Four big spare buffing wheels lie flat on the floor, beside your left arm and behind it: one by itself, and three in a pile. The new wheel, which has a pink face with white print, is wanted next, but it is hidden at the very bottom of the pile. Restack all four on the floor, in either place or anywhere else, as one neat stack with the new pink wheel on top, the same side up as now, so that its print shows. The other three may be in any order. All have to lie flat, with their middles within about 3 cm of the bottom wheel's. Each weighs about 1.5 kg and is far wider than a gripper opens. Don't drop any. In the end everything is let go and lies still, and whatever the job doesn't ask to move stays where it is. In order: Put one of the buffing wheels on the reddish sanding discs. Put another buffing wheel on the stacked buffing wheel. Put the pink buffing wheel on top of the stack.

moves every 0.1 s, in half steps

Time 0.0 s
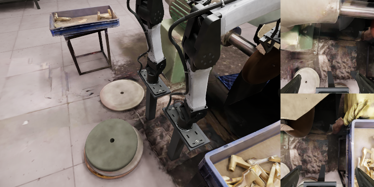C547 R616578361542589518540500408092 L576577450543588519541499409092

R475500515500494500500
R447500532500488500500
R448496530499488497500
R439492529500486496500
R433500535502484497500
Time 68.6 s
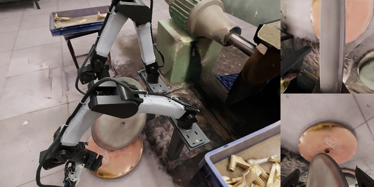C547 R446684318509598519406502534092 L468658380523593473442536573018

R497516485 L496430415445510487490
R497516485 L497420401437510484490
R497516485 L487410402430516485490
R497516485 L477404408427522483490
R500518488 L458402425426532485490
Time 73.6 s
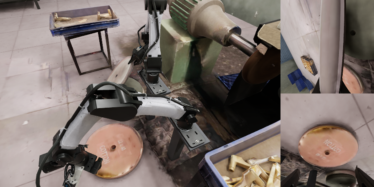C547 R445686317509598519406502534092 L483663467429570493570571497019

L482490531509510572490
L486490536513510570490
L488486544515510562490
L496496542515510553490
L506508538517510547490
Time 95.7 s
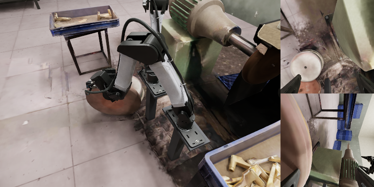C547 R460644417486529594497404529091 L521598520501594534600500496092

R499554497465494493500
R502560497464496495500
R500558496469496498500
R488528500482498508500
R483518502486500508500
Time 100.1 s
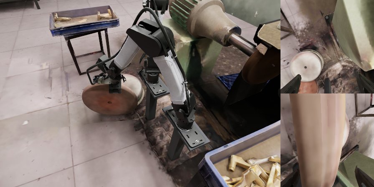C547 R464662421487582555497444583091 L521598520501594534600500495092

R491522504460498514500
R487520502462498517500
R485516498468498516500
R485512494466496515500
R482504492464496518500
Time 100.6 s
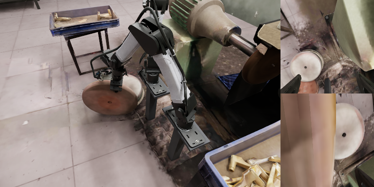C547 R465666423482593533502467594091 L521598520501594534600500495092

R481498493468496519500
R480494495471496518500
R481492493479494516500
R482492492485494514500
R485496489491494508500
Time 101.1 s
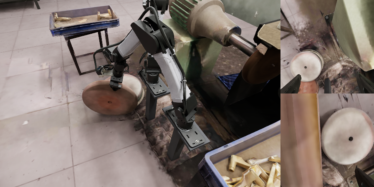C547 R463665424474595520505481598092 L521598520501594534600500495092

R487498490493494505500
R491500492495496504500
R492500493496496502500
R494500494
R494500494
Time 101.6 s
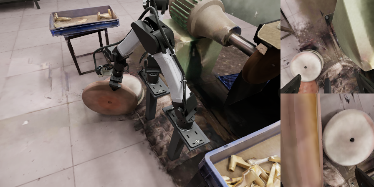C547 R463664423474595518504483598092 L521598520501594534600500495092

R494500494
R494502494
R496502495
R496502495
R496502495
R496502495
R496502495
R496502495
R497500498
hold
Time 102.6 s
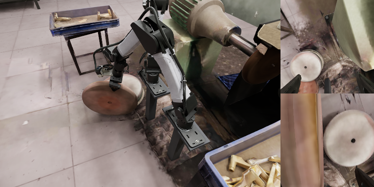C547 R462665423473595516504484599092 L521598520501594534600500495092

hold
hold
R497496482498496503460
R493492464497496505460
R495498458497496505460
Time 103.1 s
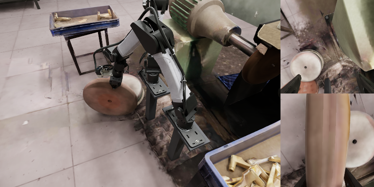C547 R462665422472595515504485599052 L521598520501594534600500495092

R500500452495496504460
R496492459497498505460
R497490473500498504466
R500490477501498503467
R499490478501498503467
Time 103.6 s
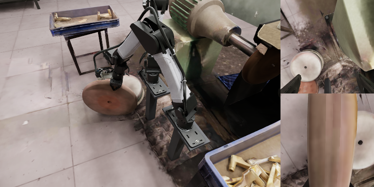C547 R462667417470595511502489599034 L521598520501594534600500495092

R488484484501498505467
R477478491502498508490
R466462494506500510490
R455444497506502513490
R446434497507504511490
R438424499507508511490
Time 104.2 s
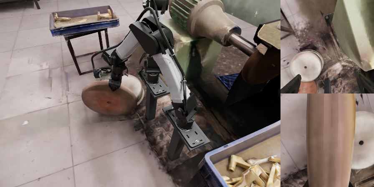C547 R461666415473596511503489599033 L521598520501594534600500495092

R439422502508510509490
R439420506507510511490
R442420512510510515490
R443420518511508518490
R446422522512506519490
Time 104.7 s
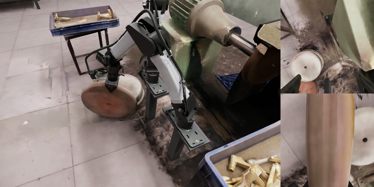C547 R459665413479597510507491599033 L521598520501594534600500495092

R449422524513504521490
R449422524513502521490
R450422522513502521490
R450422522513500521490
R450422522513500521490
R450422522515500522490
R449422524515500522490
R450422522513500521490
R450422522514500520490
R450422522515500522490
R449422524515500522490
R450422522513500521490
R452422523513500521490
R449422524515500522490
R450422522515500522490
R452422523513500521490
R452422523514500520490
R450422522515500522490
R451422525515500522490
R452422523515500522490
R452422523516500521490
R452422523515500522490
R452422523515500522490
R452422523513500521490
R452422523515500522490
R451422525515500522490
R452422523515500522490
R436396530517500519490
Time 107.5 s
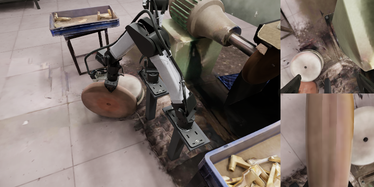C547 R458665412479597509508492599033 L521598520501594534600500495092

R422368538520502517490
R422372538523502520490
R421376544527502529490
R421376549527502534490
R422378550527502534490
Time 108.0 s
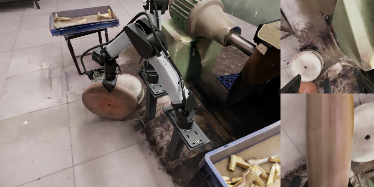C547 R458664411486599507507494600033 L521598520501594534600500495092

R426380547527502534490
R430370540524504526490
R432372537525504524490
R431376539526504527490
R431368536525504524490
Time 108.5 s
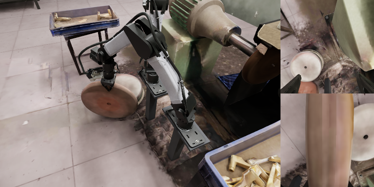C547 R456662411488599508507493600033 L521598520501594534600500495092

R432368537525504524490
R433372540526504527490
R434366538527504525490
R437368537525504524490
R439374537527504525490
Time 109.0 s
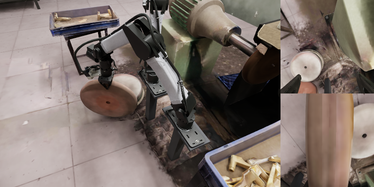C547 R455658411491599507508493599033 L521598520501594534600500495092

R440368535526506522490
R443372534526506522490
R441358530527506521490
R443366534528504523490
R445370535529504526490
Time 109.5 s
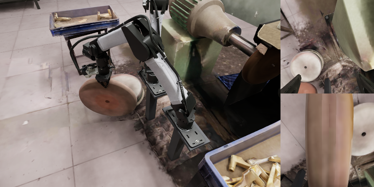C547 R453654410495600507508493599033 L521598520501594534600500495092

R446362533530506524490
R450366534529506522490
R449368535530504524490
R449362533530506524490
R453368533528506523490
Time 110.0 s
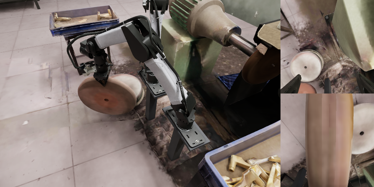C547 R452650410496600508509492599033 L521598520501594534600500495092

R452354530532506521490
R454366531531504523490
R455354529532506521490
R460366530531506523490
R460352530534508522490
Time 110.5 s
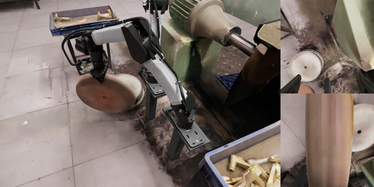C547 R450644409499600509510491599033 L521598520501594534600500495092

R464364530532506521490
R463348532536508521490
R467360534535506523490
R467350534539508520490
R472360532536508521490
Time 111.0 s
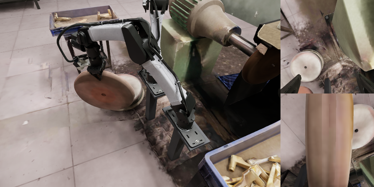C547 R449638409500599512512488599033 L521598520501594534600500495092

R475354543545510519490
R482352552551512516490
R483358553550512517490
R494376570555512513490
R505394584559514509490
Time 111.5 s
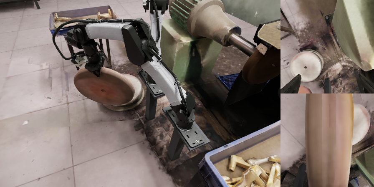C547 R448634410503598519514481597033 L521598520501594534600500495092

R506412589562514504490
R508430590566514501490
R512442579565514496490
R517448566562514492490
R521452556560512489490
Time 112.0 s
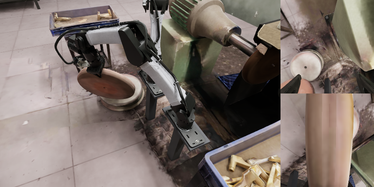C547 R448642417507594532515467593033 L521598520501594534600500495092

R515452550561512491490
R511456545561510491490
R514470543561510491490
R517462547552512493490
R527474553550514494490
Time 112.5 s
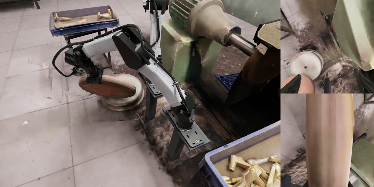C547 R447649414511588545510454588033 L521598520501594534600500495092

R533488554550516494490
R540498555557514489490
R544504556556514487490
R550508557557514485490
R553514561559512481490
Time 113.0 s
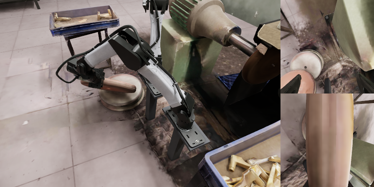C547 R447655417511579560512439578033 L521598520501594534600500495092

R559518574559514479490
R568518581556516475490
R571516585552516475490
R574514587550516474490
R573510589545516475490
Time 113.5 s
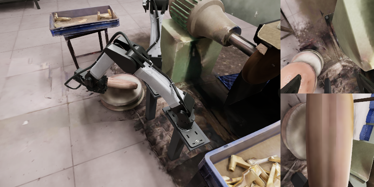C547 R449667428513561578514421560033 L521598520501594534600500495092

R570504582540516475490
R564490561533516475490
R559484553530514476490
R555482548528514479490
R554482550527514481490
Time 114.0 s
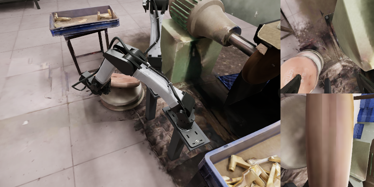C547 R452673436515553584512415551033 L521598520501594534600500495092

R552474542523516484490
R551472539522516483490
R549472535522516485490
R550472538522516485490
R549472540522518485490
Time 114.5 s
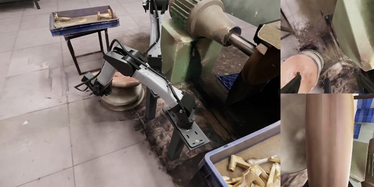C547 R453676439516549586510413548033 L521598520501594534600500495092

R549472540521518487490
R547472539523518488490
R545470538520518489490
R544466535520516489490
R542462531518516489490
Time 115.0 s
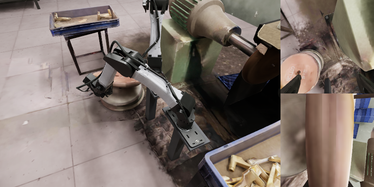C547 R454678441517547587508411546033 L521598520501594534600500495092

R542462531518516489490
R539460528517518491490
R540460526517518491490
R539460528518518492490
R539460528518518492490
R539460528518518492490
R539460528518518492490
R518464513516512496540
R496468500515506497540
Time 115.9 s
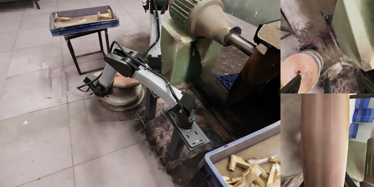C547 R454679441517547587507412546057 L521598520501594534600500495092

R511474509517506498540
R524468523521508500521
R531466530520504502514
R543478530514502499500
R554498531507500495500
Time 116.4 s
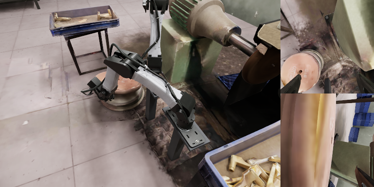C547 R456685441510547588507412547092 L521598520501594534600500495092

R558512531501498494500
R542514536497498498500
R523508544496498502500
R504510533493498505500
R489512523489498507500
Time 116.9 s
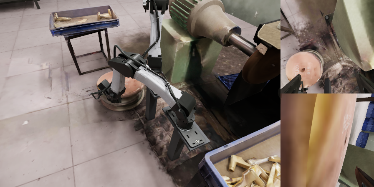C547 R464700442506560580500420560092 L521598520501594534600500495092

R477500524492502509500
R470490524495504513500
R470474529499506513500
R475466532504506514500
R468444523507504516500
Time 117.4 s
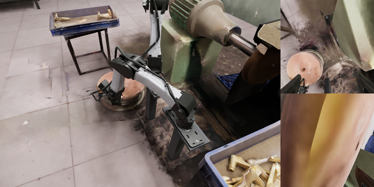C547 R463706441505569572499428570092 L521598520501594534600500495092

R466426515510502515500
R469430505511502513500
R474436497509504512500
R478440490509504512500
R478444482508502509500
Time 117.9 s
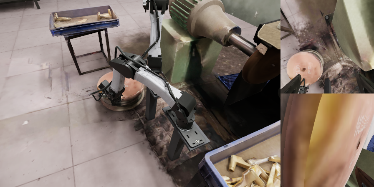C547 R463706440505571571501429571092 L521598520501594534600500495092

R480450479508500507500
R483456478506500506500
R489466468504500505500
R492476458503500502500
R491474456
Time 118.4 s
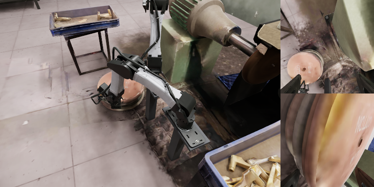C547 R463708433504572569499431572092 L521598520501594534600500495092

R491468460507502504500
R493442461504506505500
R490416462501506505500
R478382466493506508500
R467364469487506511500
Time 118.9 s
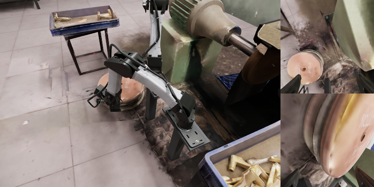C547 R463701423507577564496437577092 L521598520501594534600500495092

R466360471479508513500
R470364471470508515500
R471404483481506517500
R464436498493504519500
R476462502501504514500
